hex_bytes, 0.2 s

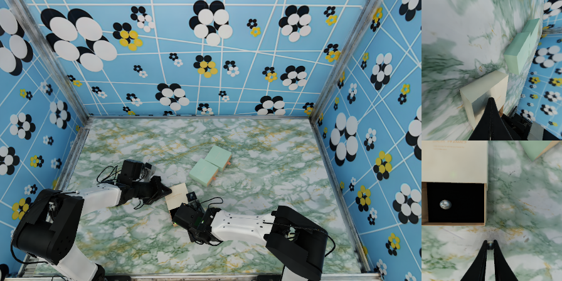R -30 875 279, -11 93 36, 94 -3 35, 11. L -158 858 405, 70 66 28, 63 -75 21, 0. Camera 905, 1 80 61, 100 -1 0

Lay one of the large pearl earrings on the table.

7EA7F9831800801803E87800800800800800800FFF
